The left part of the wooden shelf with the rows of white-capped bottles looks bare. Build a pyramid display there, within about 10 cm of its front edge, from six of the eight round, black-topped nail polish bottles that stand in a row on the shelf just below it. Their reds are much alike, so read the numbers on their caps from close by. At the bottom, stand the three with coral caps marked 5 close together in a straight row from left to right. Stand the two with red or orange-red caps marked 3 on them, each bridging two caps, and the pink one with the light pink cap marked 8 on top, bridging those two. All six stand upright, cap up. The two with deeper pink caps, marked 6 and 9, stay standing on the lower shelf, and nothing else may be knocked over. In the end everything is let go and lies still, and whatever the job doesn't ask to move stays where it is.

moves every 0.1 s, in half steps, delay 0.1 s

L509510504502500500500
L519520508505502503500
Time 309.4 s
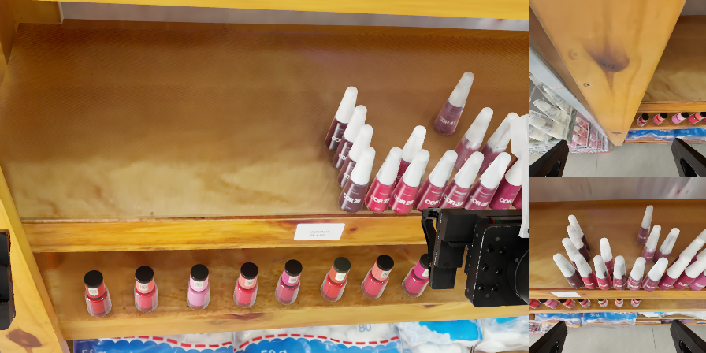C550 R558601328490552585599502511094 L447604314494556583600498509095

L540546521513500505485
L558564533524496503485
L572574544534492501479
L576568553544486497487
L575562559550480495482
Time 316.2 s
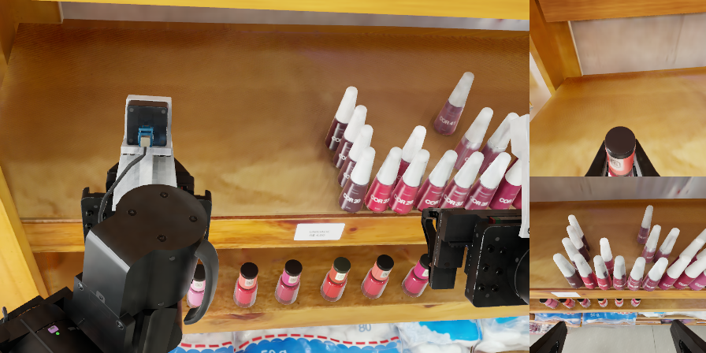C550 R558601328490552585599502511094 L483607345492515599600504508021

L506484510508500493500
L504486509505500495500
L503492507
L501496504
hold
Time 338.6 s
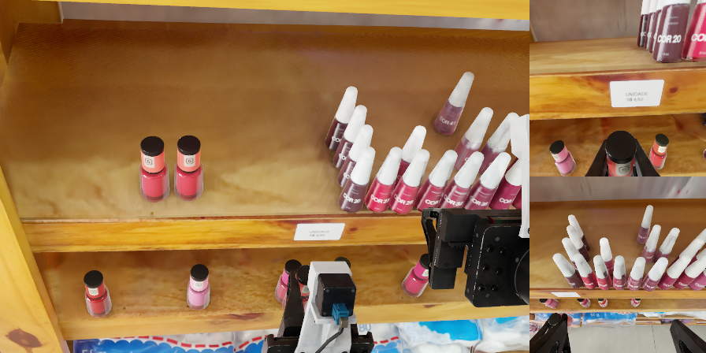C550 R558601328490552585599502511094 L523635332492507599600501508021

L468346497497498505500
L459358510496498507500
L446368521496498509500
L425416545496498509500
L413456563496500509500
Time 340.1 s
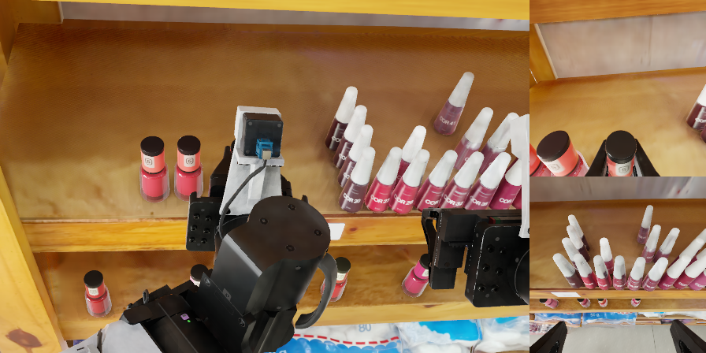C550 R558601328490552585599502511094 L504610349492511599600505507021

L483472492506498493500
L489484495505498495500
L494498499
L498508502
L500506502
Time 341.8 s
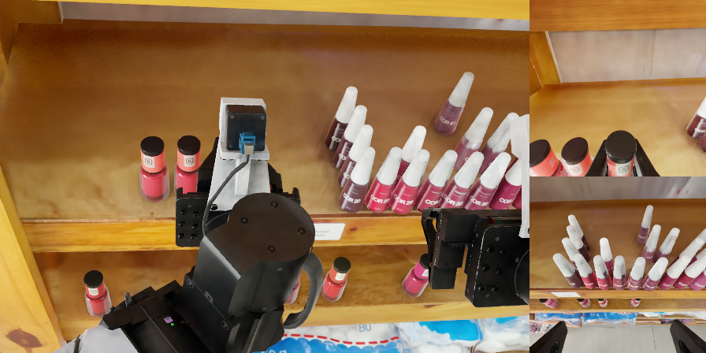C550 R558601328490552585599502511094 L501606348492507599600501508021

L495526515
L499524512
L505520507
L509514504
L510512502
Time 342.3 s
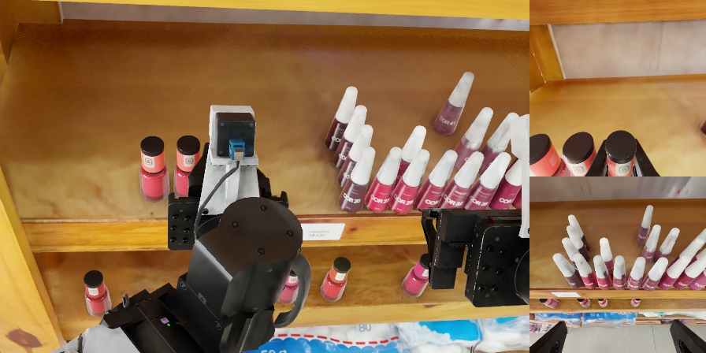C550 R558601328490552585599502511094 L499610349489508599599502511021

L510510502
L510508502
L511506505
L511508505
L510506502
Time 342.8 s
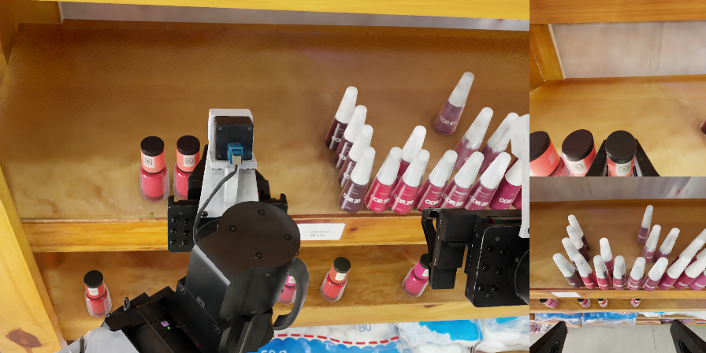C550 R558601328490552585599502511094 L499610349489507599599501511021

L508506502
L504506501
L504506501
L502506500
L502506500
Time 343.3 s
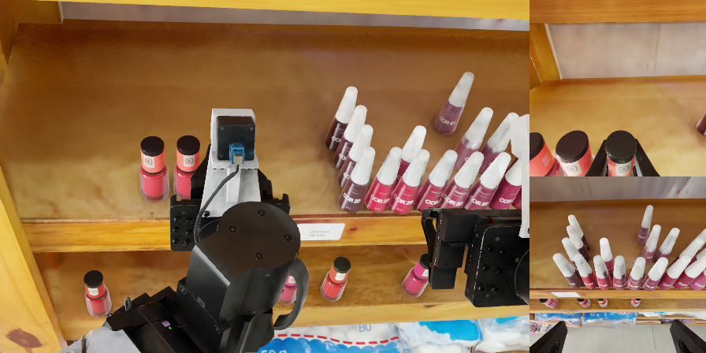C550 R558601328490552585599502511094 L500610349491507599600500509021

L502506500
L502506500
L500506500
L500506500
L502506500
L500506500
L500506500
L500506500
L500504500498500502514
L500504500498500502507
hold
L498486500
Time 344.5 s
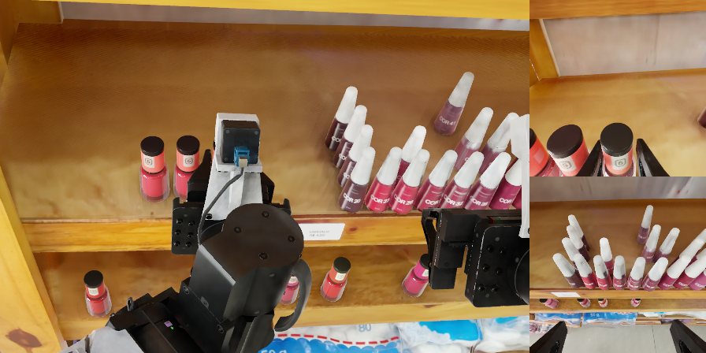C550 R558601328490552585599502511094 L501613350492510599600504508030

L496466499506498493500
L496454499506498493500
L496438499506498493500
L496422499508498492500
L495414497508498492500
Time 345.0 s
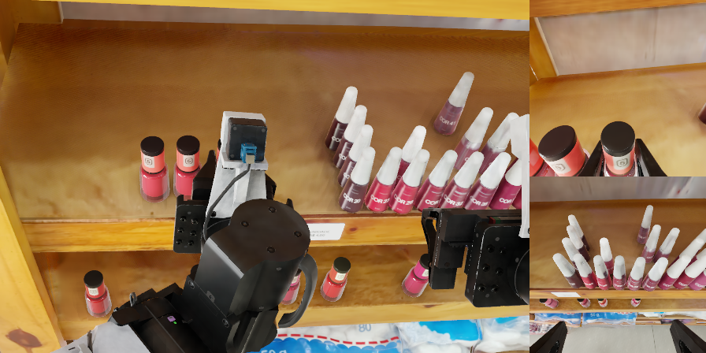C550 R558601328490552585599502511094 L501612350492512599600506508028

L491408494508498492500
L491410486508498492500
L491416477508498492500
L493434458508498493506
L492448441506498493506
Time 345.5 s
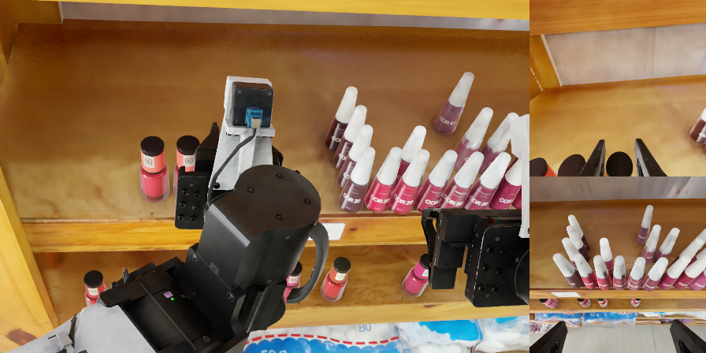C550 R558601328490552585599502511094 L501603350492511599600505508029

L499464412506498493506
L495482390506494493500
L468530401506486493500
L443568422504478493500
L420596456504470491500
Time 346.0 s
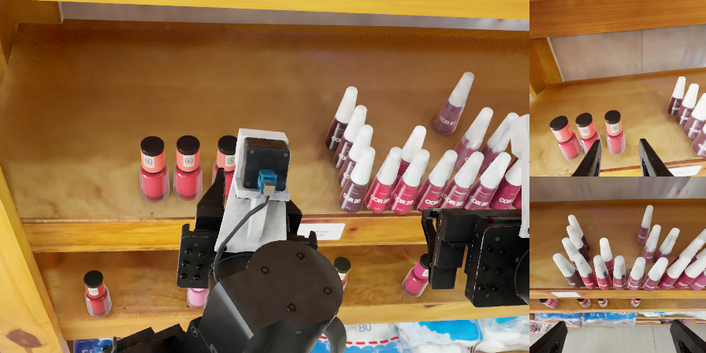C550 R558601328490552585599502511094 L503604333495511599600507504035

L413598475507468487500
L414592483512468482500
L415594488512468480500
L416600492512468480505
L418602492512470480505
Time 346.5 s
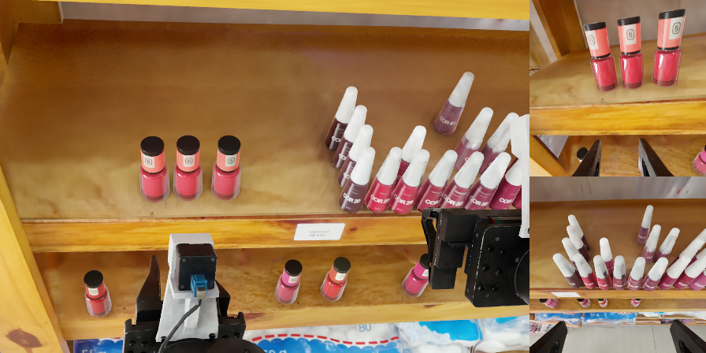C550 R558601328490552585599502511094 L488631328480514597598512519037

L420600493515470479500
L422598493517470479500
L429586505517474477500
L437572517519478478500
L456538525522484476500
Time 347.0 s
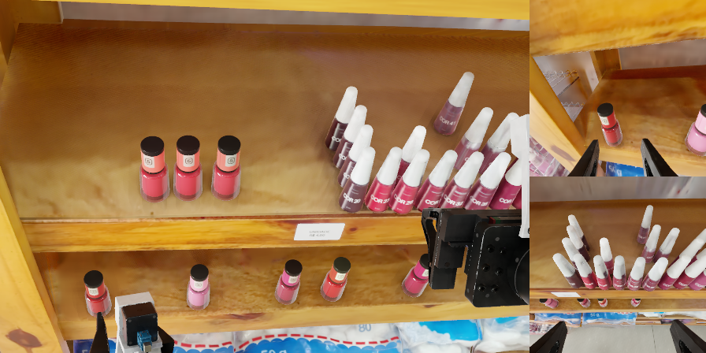C550 R558601328490552585599502511094 L473659327465516592593514533040

L474516525521490478500
L492490517518498481500
L500478510516500485500
L503478507511500488500
L502484502508500493500
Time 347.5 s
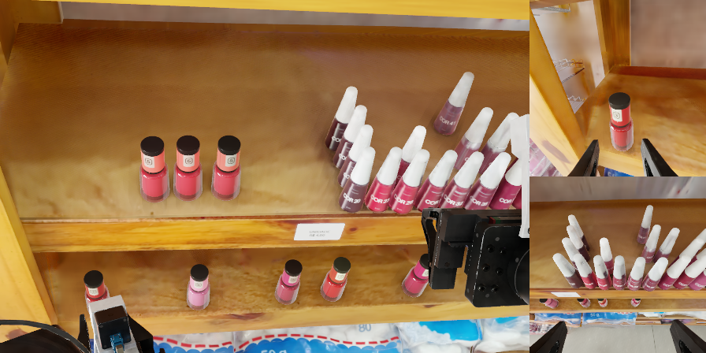C550 R558601328490552585599502511094 L468665330462513591592505538040

L500486502507498495500
L498486502507498495500
L498490502505498497500
L496494499
L496498499
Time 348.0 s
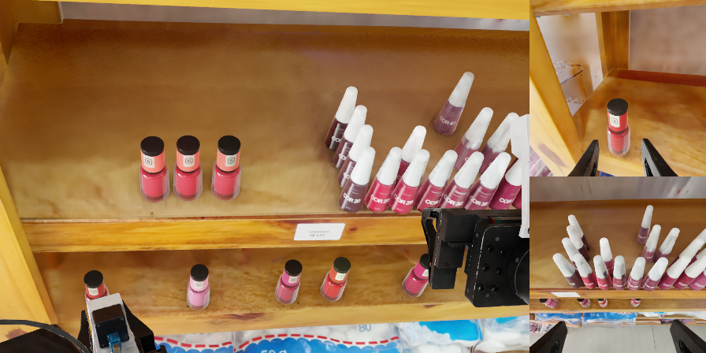C550 R558601328490552585599502511094 L469664331462511592593502538040

hold
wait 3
L494500507
L491500514
L485500532
L485500548
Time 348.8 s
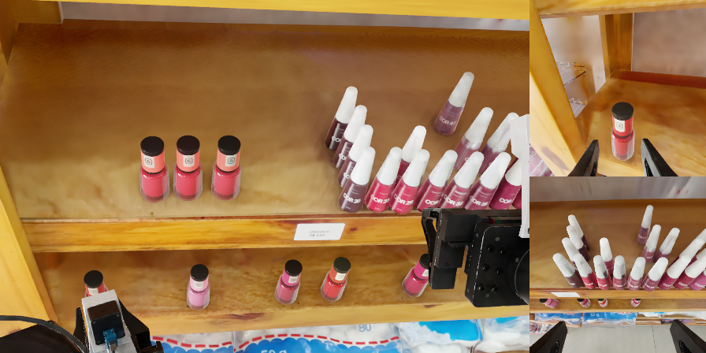C550 R558601328490552585599502511094 L466663332460511591592502540040

L493500550
L503504542498508500500
L513504525498510500496
L517506516498510500500
L514508509498508500493
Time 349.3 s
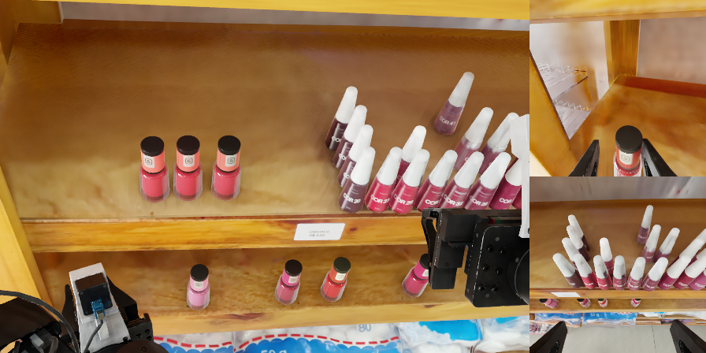C550 R558601328490552585599502511094 L463662338458511590591501542038

L513508507498508500495
L513506507498506500480
L513506507498506500482
L509506506500504500490
L507506504500504500493
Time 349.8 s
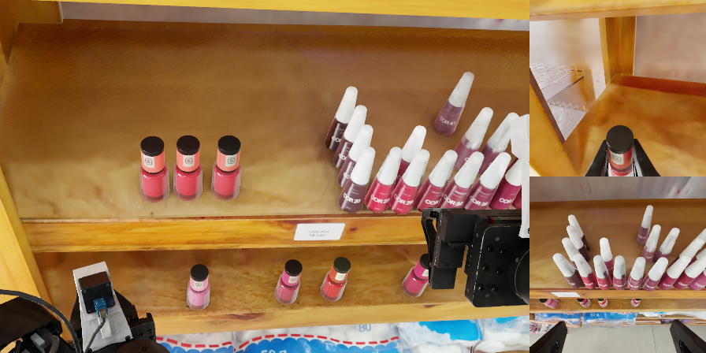C550 R558601328490552585599502511094 L464662339460511591592501540021

L504492499498502500493
L503478497498502502494
L516470465498502502504
L529460433
L540432419502502498500
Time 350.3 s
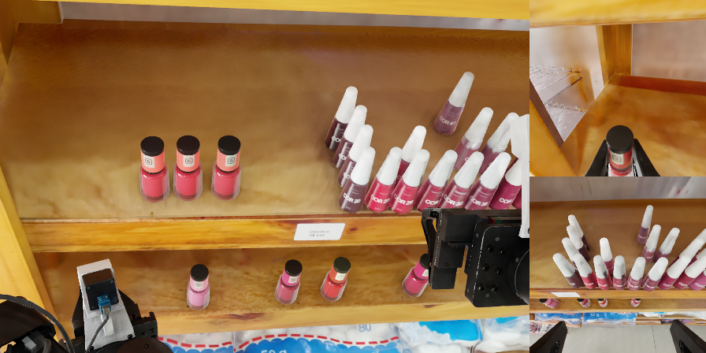C550 R558601328490552585599502511094 L466661338462512592593503538021

L541408423503502497500
L525378452503500497500
L514368472500502500500
L515366489497504505500
L522368493494508509500
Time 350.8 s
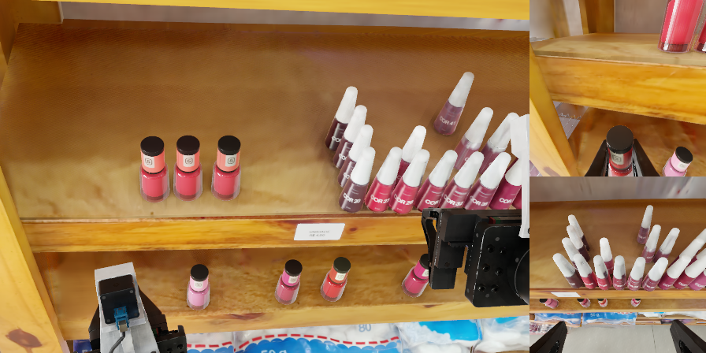C550 R558601328490552585599502511094 L476638328471510595595497530021

L528370492492514510500
L534370493491518512500
L534368493491520512500
L536366494493520513490
L537364492493522513504
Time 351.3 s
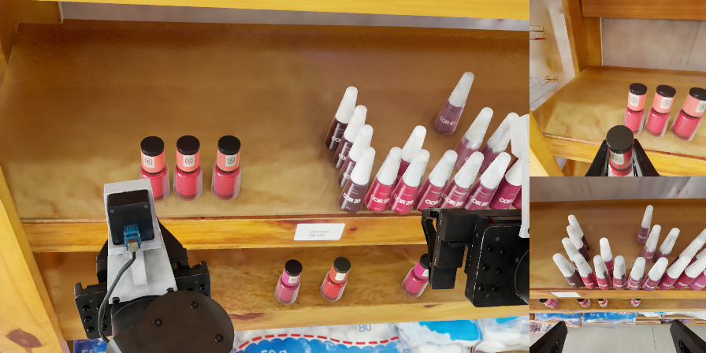C550 R558601328490552585599502511094 L482609330479509597597496522021

L535360491494522511500
L522384519494518509500
L512410548496516507500
L504468575494510509500
L499510590494508511500
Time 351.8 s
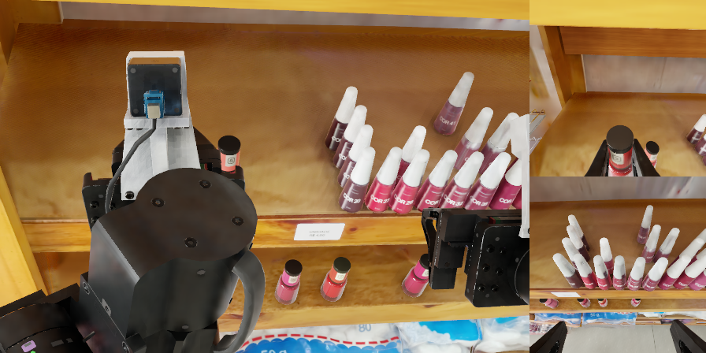C550 R558601328490552585599502511094 L487584337488510599599498512021

L506522567494508507500
L509508543500508500500
L509480516508506493500
L507476506508506493500
L502476500508502493500
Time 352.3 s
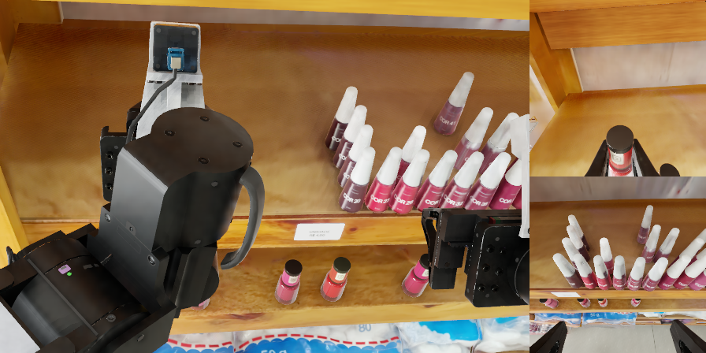C550 R558601328490552585599502511094 L488591347490515598599504509021

L500476500507502495500
L498476500507500495500
L498476500507500495500
L496478499507498495500
L496480499505498495500
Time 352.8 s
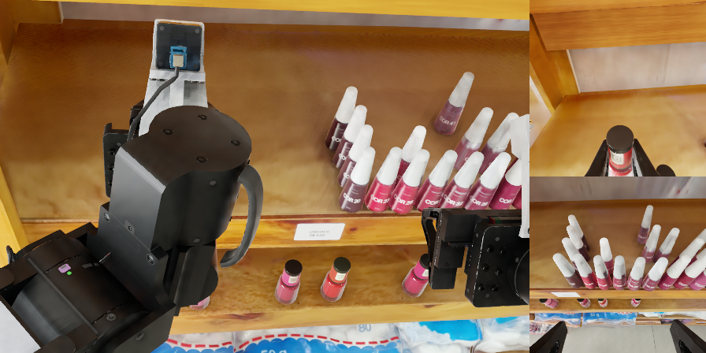C550 R558601328490552585599502511094 L489590347492514599600503508021

L496484499505498495500
L495486497
L495490497
L495494497
L495494497
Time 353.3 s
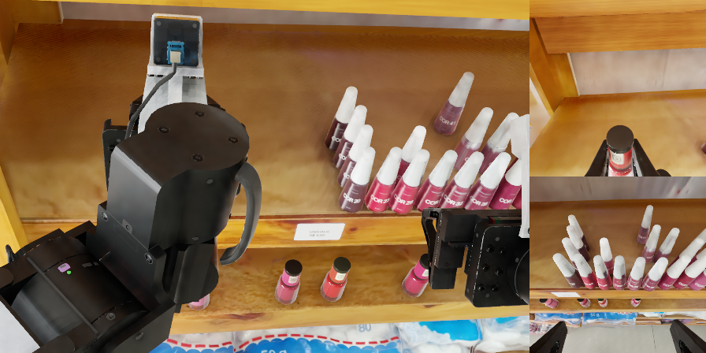C550 R558601328490552585599502511094 L489589347492512599600502508021

L495494497
L495494497
L495496497
L497494497
L497496497
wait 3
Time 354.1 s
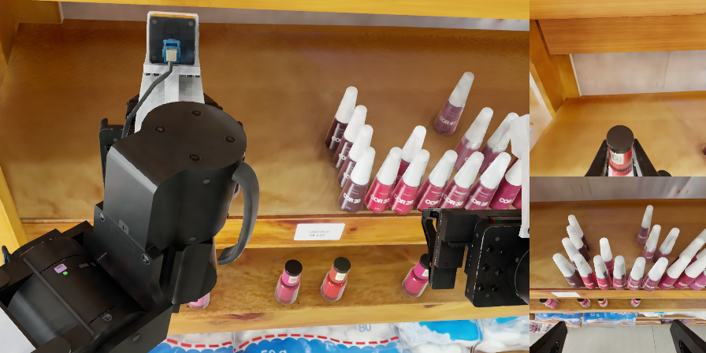C550 R558601328490552585599502511094 L488588347491511599600501508021

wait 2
L500506500
L498512500
L496516499
L496522499
L496528499
L500532500
L502530500
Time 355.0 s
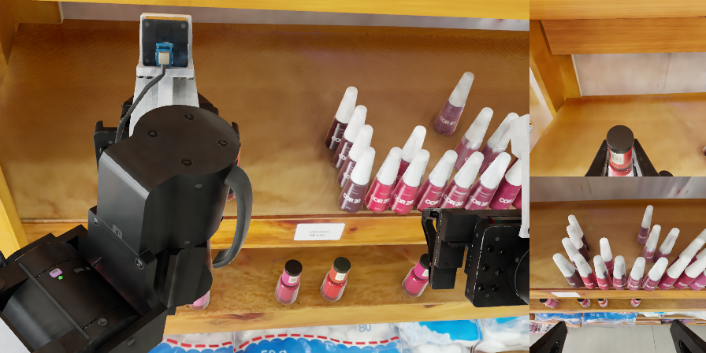C550 R558601328490552585599502511094 L487588347491511599600500509021

L502526500
L502524500
L502522500
L502522500
L502522500
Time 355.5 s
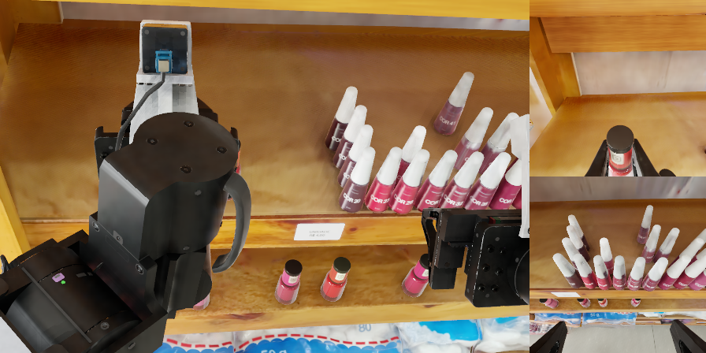C550 R558601328490552585599502511094 L487589347491510599600500509021

L502522500
L502518500
L502510500
L502508500
L502508500
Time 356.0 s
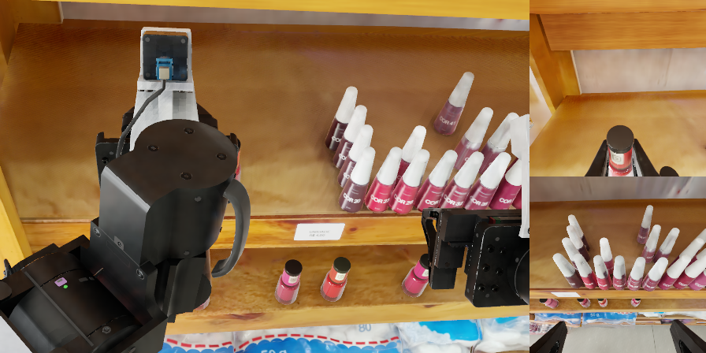C550 R558601328490552585599502511094 L487591347491511599600500509021

L502508500
L502508500
L502508500
L502508500
L502508500
L500508500
L500508500
L500508500
L500506500497500503519
L500506500497500503519
L500504500498500502528
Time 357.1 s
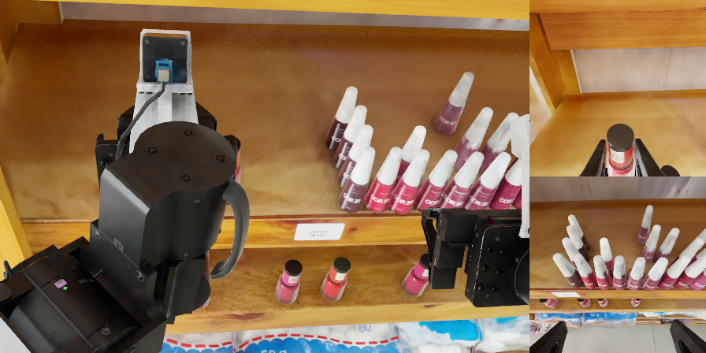C550 R558601328490552585599502511094 L487592346491511599600501509033

L502494500500500500517
L502488490502500498509
L505484479
L507482457
L506480434
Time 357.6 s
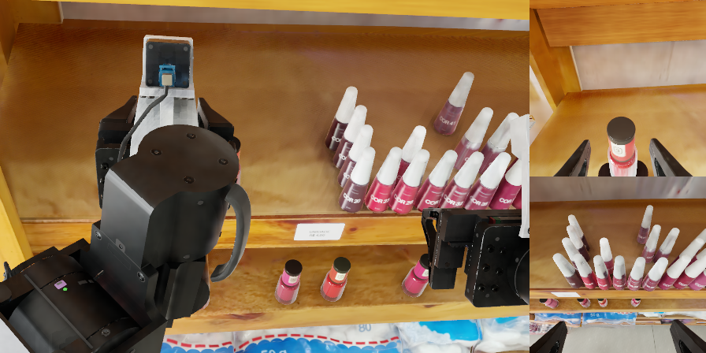C550 R558601328490552585599502511094 L487593346491513599600503508055

L511494412
L513508403503496497500
L529550433503494497500
L541584464502490498500
L553608493505488497495
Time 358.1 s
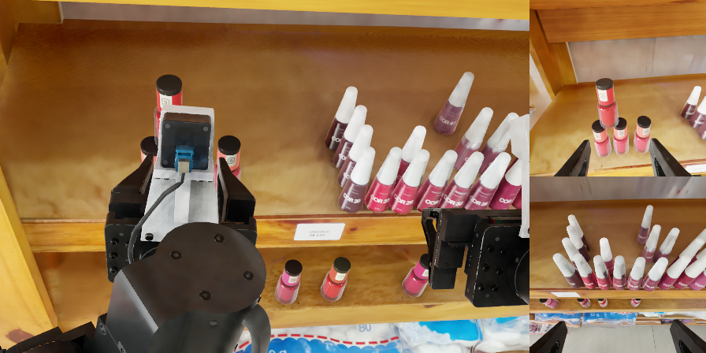C550 R558601328490552585599502511094 L493596330496513599600503504055

L563612503507490495495
L566604506510492490494
L567592504514494485500
L569586505514494483500
L569588503514494483500
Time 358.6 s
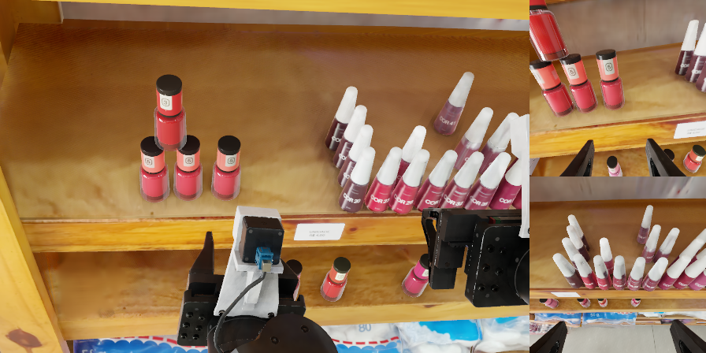C550 R558601328490552585599502511094 L507626331493514599599509506048

L571590503514494483495
L575590504514494483495
L587578505512494482500
L599564507512494480500
L611546508512494480500
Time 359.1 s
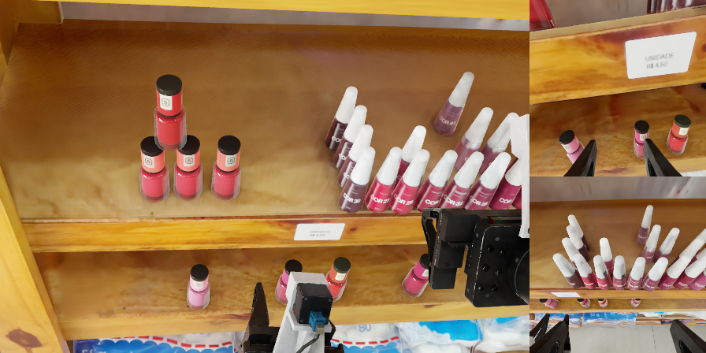C550 R558601328490552585599502511094 L521648333493512599599510506044

L617542507510494484500
L594548520506494489500
L567558533506494493500
L527556535502494498500
L506548530
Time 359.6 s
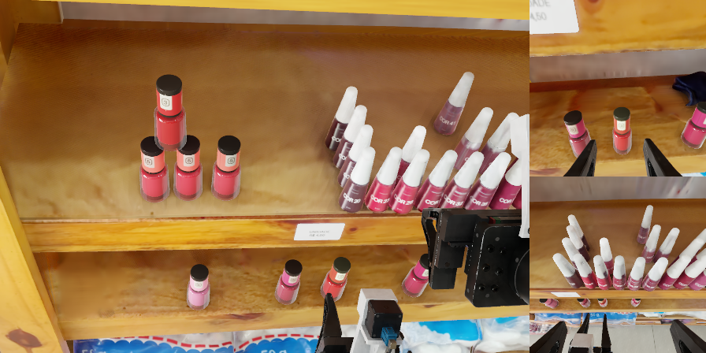C550 R558601328490552585599502511094 L541659337494508599600502506044

L495524521
L503504513
L509500504
L512502501
L510506500
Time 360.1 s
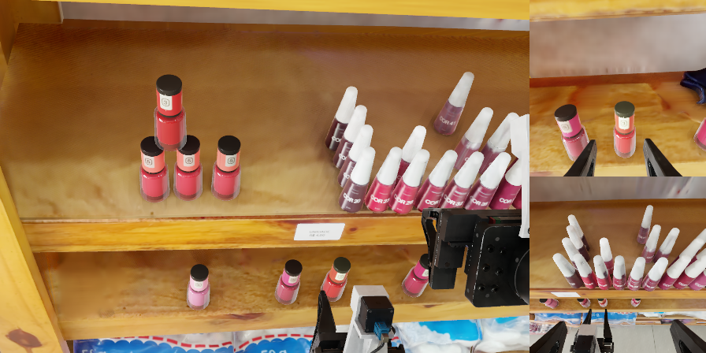C550 R558601328490552585599502511094 L540662340491508599600502508044

L510506500
L508508500
L505508497
L502504498
hold
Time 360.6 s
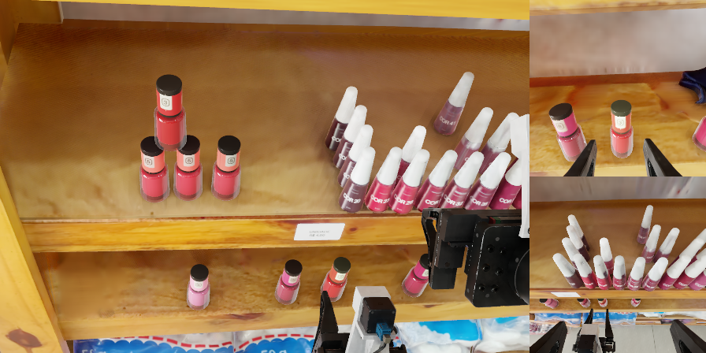C550 R558601328490552585599502511094 L541663340492508599600502508044

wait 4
L498500508
L499500516
L499500534500500500494
L497502553500500502494
L494504554
L492504545
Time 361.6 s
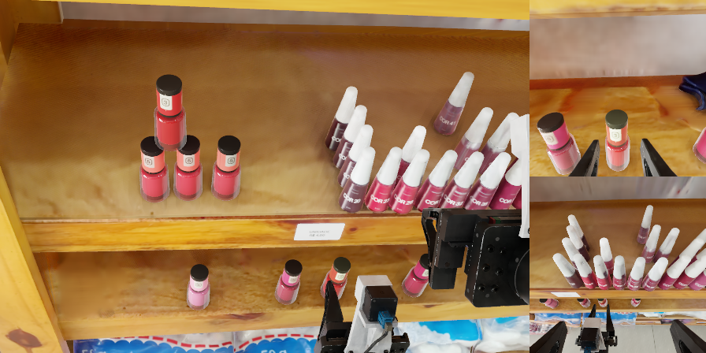C550 R558601328490552585599502511094 L541662345491507599600501509039

L499506524
L504504509
L503506503
L502508502
L502508502498502502493
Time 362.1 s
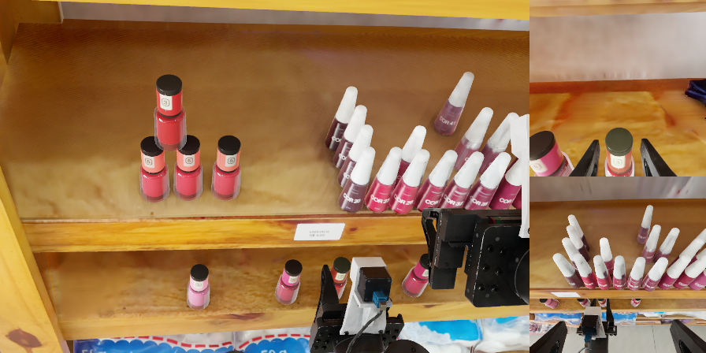C550 R558601328490552585599502511094 L541662349491507599600501509039

L500506502498502502493
L500506502498502502479
L498506502498500502482
L498504502498500502490
L498504502498500502494
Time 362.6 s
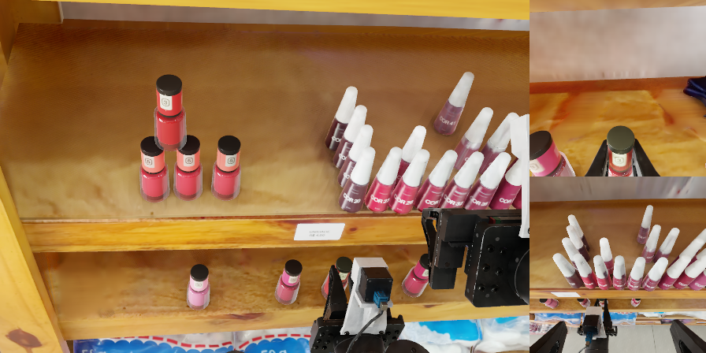C550 R558601328490552585599502511094 L541662349492507599600501508021

L498492500500500502494
L496478499500500502494
L499470467500500502504
L502460435
L483450406
L468440391
L432418416504496493500
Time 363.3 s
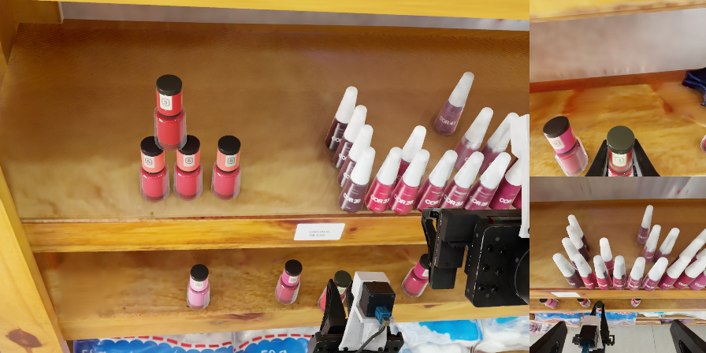C550 R558601328490552585599502511094 L540662341493510599600507506021

L398396451507492487500
L394360481508490483500
L405338494511490480500
L435324496510492482500
L455328492507496487500
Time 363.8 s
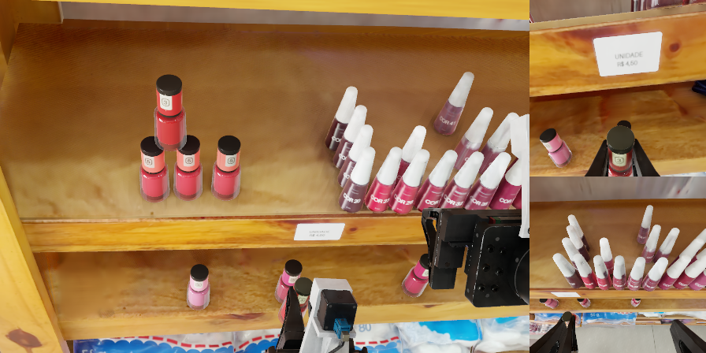C550 R558601328490552585599502511094 L524644332492510599600506507021

L465340490
L469344493
L472338496
L471336494
L469336491
